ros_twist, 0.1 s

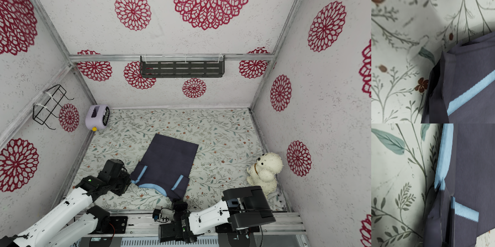R 91 -19 38, 76 28 -59, 64 -14 75, 12. L 181 209 69, 41 -25 -88, 80 -37 47, 11. Camera -130 -67 875, 65 -1 -76, -1 -100 0

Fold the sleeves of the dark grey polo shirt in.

right_twist: {linear: {x: 0.000, y: 0.005, z: -0.004}, angular: {x: -0.01, y: 0.01, z: 0.02}}
right_gripper: {position: 0.009}
left_twist: {linear: {x: 0.000, y: 0.000, z: 0.000}, angular: {x: -0.02, y: -0.01, z: -0.05}}
left_gripper: {position: 0.009}
